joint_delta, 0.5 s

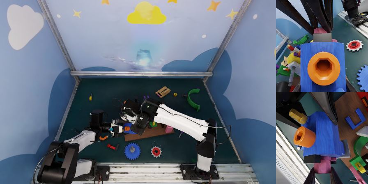R joints 64 108 109 -80 2 3, 179 47 194, 11 15 -98, 87 -49 2, 23. L joints -8 74 21 14 73 67, 210 109 136, 8 -98 -19, -87 3 -49, 57. Camera -132 60 879, 64 -2 -77, -1 -100 2

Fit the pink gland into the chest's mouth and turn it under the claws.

R453487477527372601488 L500503502513509502487
